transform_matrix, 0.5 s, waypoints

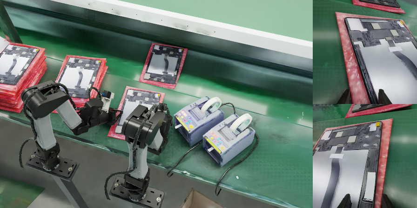R 338 -136 19, 75 44 -49, 32 -89 -32, 38. L 323 33 19, 79 -33 -52, -19 -93 31, 35. Camera -379 -421 1203, 55 21 -81, 33 -94 -1
right matrix: 0.575 0.318 0.754 0.338 -0.087 -0.892 0.443 -0.136 0.813 -0.321 -0.485 0.019; gripper: 0.038
left matrix: 0.589 -0.190 0.786 0.323 0.144 -0.932 -0.333 0.033 0.795 0.310 -0.521 0.019; gripper: 0.035

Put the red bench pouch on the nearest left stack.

right matrix: 0.563 0.442 0.698 0.333 -0.068 -0.817 0.572 -0.106 0.823 -0.370 -0.430 0.044
left matrix: 0.568 -0.261 0.781 0.325 0.146 -0.901 -0.408 0.013 0.810 0.346 -0.474 0.044; gripper: 0.034
